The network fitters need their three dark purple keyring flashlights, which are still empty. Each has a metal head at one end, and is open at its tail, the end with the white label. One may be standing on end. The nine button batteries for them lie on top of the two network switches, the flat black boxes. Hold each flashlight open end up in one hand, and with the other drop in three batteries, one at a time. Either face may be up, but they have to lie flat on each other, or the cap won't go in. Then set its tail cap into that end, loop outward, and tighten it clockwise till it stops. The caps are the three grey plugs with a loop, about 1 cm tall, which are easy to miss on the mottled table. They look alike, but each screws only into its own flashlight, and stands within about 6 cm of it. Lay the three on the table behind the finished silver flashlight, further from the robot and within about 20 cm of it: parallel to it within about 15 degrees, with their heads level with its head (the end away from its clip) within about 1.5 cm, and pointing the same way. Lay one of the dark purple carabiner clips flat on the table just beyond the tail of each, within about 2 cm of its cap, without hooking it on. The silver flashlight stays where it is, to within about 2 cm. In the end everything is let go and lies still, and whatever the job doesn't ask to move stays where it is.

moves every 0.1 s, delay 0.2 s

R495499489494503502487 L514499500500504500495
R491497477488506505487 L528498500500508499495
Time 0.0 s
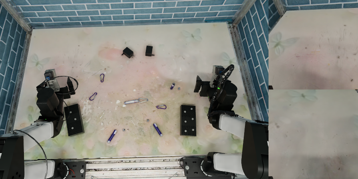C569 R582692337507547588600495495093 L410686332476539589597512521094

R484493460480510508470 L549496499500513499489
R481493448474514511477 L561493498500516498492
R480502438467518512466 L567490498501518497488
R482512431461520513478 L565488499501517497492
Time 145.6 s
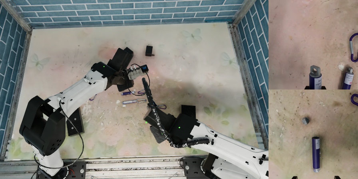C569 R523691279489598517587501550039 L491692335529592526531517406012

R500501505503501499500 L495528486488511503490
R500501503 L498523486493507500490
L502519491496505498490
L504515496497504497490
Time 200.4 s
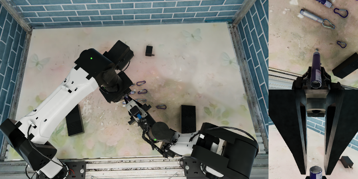C569 R489666305439496579578479559012 L489660304527596494578482559016

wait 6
R512500506500504500490
R524500513500507500490
R542500523500513500490
R553495528500517502490
R559491531501519503490 L504494497500499501500
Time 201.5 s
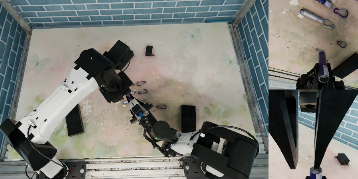C569 R493668308442498582580478556012 L489660304527596494578482559015

R561490531502520503490 L509489493501498502500
R562493531502520503490 L527495483501496505508
R561494531501520502490 L541505474501493508508
R561494530501519502490 L542531473499489512507
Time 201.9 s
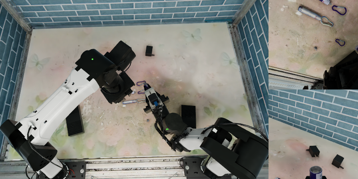C569 R511668319460498592589478539012 L491658302527596496578480559017

R560493530502519503490 L536554479498485515500
R559497529501518502490 L524570492499483516500
R557498529500518502490 L518576500501482515500
R556498530501517502490 L517577502503484513500
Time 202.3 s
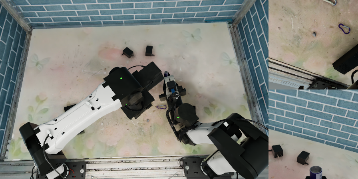C569 R532666331483497599596478516012 L505664290519598495577488562025

R553498532500517502490 L517576502504485512500
R545502529500514501490 L517567501504488510500
R536502525499511501490 L514559502504489509500
R519504516499506501490 L507539505503492506500
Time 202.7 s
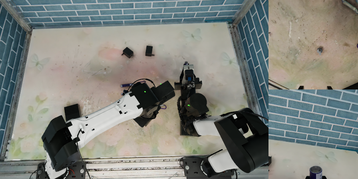C569 R552665341506495600597479493012 L510686288506600496569498572025

R507503509 L502524506503494504500
R498504504 L498514505502496504500
R497503503 L497511504501498504500
R497502503 L495512502500499505500
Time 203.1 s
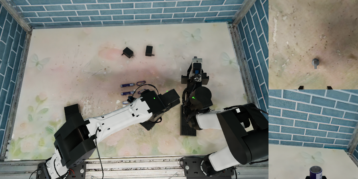C569 R560665345514495599596478485012 L514696288504600499564498576025

R497502503 L495511502500499505500
R497502503 L496510502500499504500
R498502502 L497507501
R499502501 L498502501
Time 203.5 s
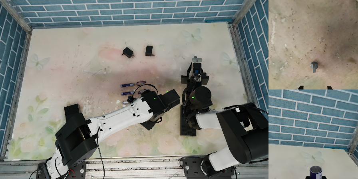C569 R560666346514495599597479485012 L514698288502600499563499577025

hold
hold
hold
hold
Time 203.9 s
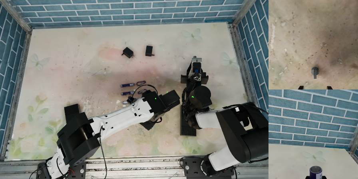C569 R560666346514496599597479486012 L513699289500600500563500578025

hold
L500503500500501500500
L500507499500502500500
L500509500500503500500
L500512500500504500500
L499512500499504500500
L499513500500503500500
L500513500
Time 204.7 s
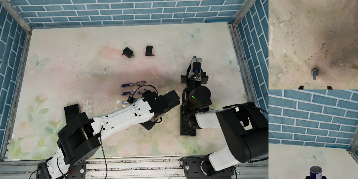C569 R560666346514496599597479486012 L513700289500600500564500577025

L500512499
L500509500
L500507500
L500506500
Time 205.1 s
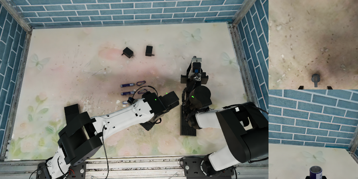C569 R560666346514496599597479486012 L513702289500600499565500576025

L500506499
L500506499
L500504499
L500503500
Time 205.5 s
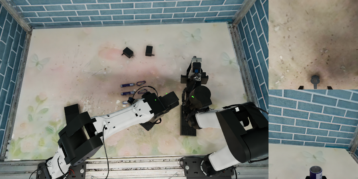C569 R560666346514496599597479486012 L513703289500600500565500576025

hold
hold
hold
hold
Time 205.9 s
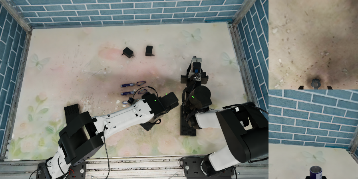C569 R560666346514496599597479486012 L513704289500600500566500575025

L500499500499500500476
L500499500499500500476
L500499500499500500491
hold
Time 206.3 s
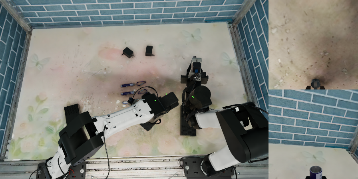C569 R560666346514496599597479486012 L513704289500600500566500575006

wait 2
L500491499
L499483500
R489501493499498499490 L486469505497497498499
R477503485499497499490 L473458510495493495499
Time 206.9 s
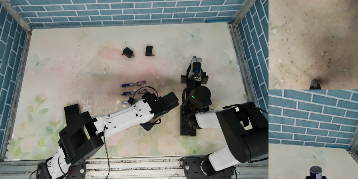C569 R560666346514496599597479486012 L513704289500600500566500575002

R460505474498495497490 L459448516493490493499
R452507464497495496490 L452440518492488490499
R451505460498496496490 L450441514491489489499
R454500459500498496490 L450446509490490490499
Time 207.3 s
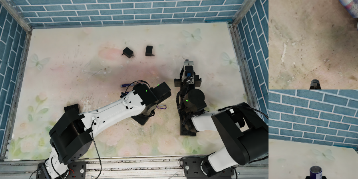C569 R549669342506499600597477494012 L505695294503600495560502580002

R457499459500500497490 L451450506489491491499
R458500460500500496490 L452450506489491491499
R459503461499501496490 L454448507489491490499
R459506463498501495490 L455443508490491488499
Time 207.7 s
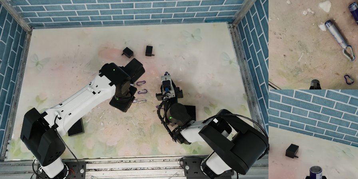C569 R529670329495501600596472505012 L488680301513599489548504588002

R457507464498501495490 L477444502490488485499
R456509464497501494490 L498447495489486482499
R456512464496500493490 L527466484488488485499
R456514465496500492490 L545484477487489488499
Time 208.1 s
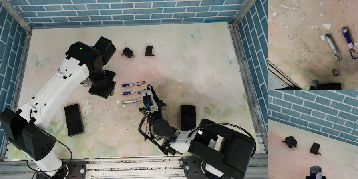C569 R511671315487501599595470512012 L475667308525595483535507593002

R464514470496501492490 L541501478489492493499
R470515475496501492490 L532511483492494495499
R487512485497503494490 L518509493496494496499
R499511493498504495490 L509504499498495497499
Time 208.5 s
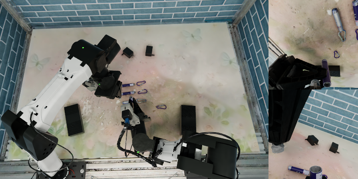C569 R493672304482503598593467518012 L485663303534591477530513594002

R503504498499503498490 L508498501499496496499
R504502499 L506497500499497496499
R503503499 L506497499499498496499
R503503499 L505497498499498497499
